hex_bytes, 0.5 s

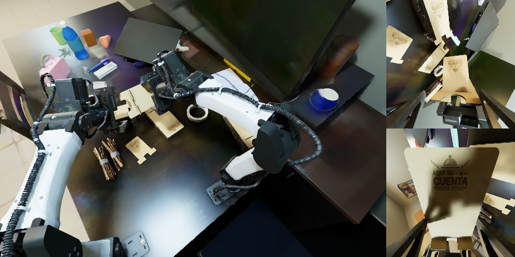R -150 534 474, -67 62 40, 37 75 -55, 89. L -234 522 407, 25 64 72, -17 -70 69, 93. Camera 767, 1 85 53, 100 -1 0

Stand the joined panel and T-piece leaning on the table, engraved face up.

87B8AC6818528033792C68B96B16929AE914A57000
